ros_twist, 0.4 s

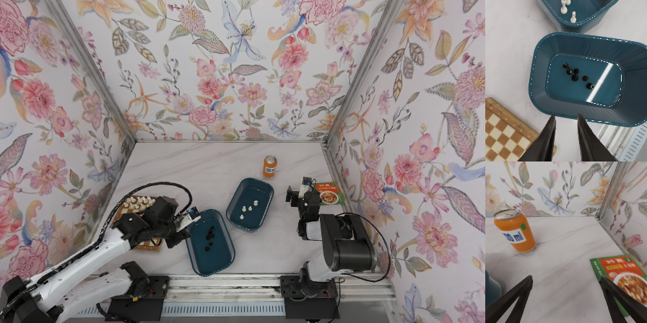R 369 -328 90, 94 -10 -34, -9 -99 3, 95. L 164 146 111, 25 -39 -89, -85 -52 -1, 31. Camera -120 -60 882, 63 -1 -77, 0 -100 1

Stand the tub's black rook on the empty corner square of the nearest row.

right_twist: {linear: {x: 0.000, y: 0.000, z: 0.000}, angular: {x: 0.00, y: 0.00, z: 0.00}}
right_gripper: {position: 0.095}
left_twist: {linear: {x: -0.020, y: -0.023, z: -0.005}, angular: {x: 0.09, y: 0.09, z: -0.14}}
left_gripper: {position: 0.031}
